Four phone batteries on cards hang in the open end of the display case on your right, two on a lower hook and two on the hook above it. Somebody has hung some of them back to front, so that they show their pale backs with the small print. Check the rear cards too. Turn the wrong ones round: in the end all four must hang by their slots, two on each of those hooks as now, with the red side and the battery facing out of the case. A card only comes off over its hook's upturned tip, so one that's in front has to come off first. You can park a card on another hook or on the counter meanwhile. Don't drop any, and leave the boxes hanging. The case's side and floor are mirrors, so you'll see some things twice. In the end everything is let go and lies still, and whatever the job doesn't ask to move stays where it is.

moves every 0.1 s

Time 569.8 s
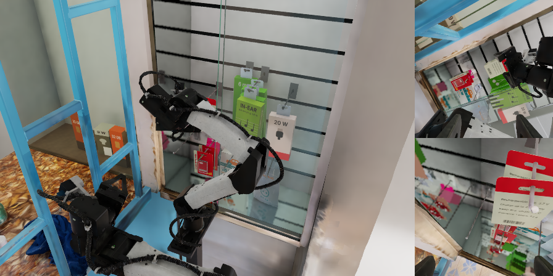C532 R479630489507551586600501491094 L443636414516497599543410491055

R509494510504512501500
R508497511502506501500
R517499508502506501500
R519503505502505500500
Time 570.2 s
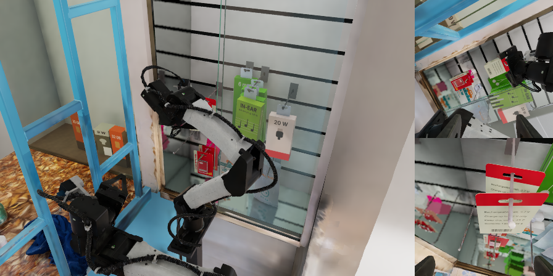C532 R483628492518549585598502478094 L443636414516497599543410491055

R511507503
R502508502
R495506502499497500500
R496506501
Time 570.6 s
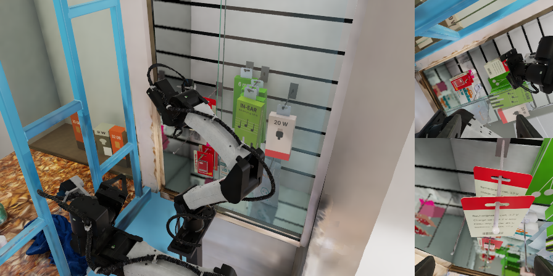C532 R487628493522548585597501475094 L443636414516497599543410491055

R496507501
R497506500
R498505500
R499503499
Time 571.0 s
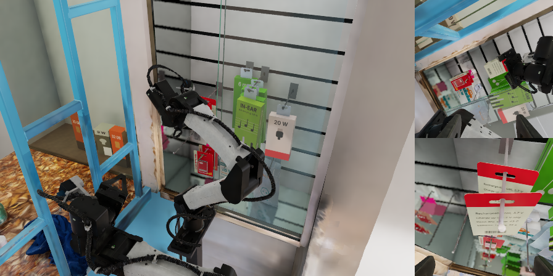C532 R486629493521549585597501476094 L443636414516497599543410491055

hold
hold
hold
hold
R495499506501495501500
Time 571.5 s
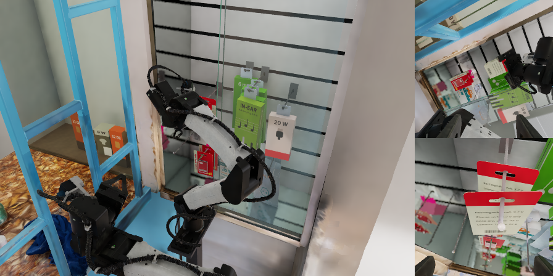C532 R486630493520549585597501477094 L443636414516498599543410491055

R490498512501490502500
R494498515502490501500
R496496518502489500500
R497498518502489499500
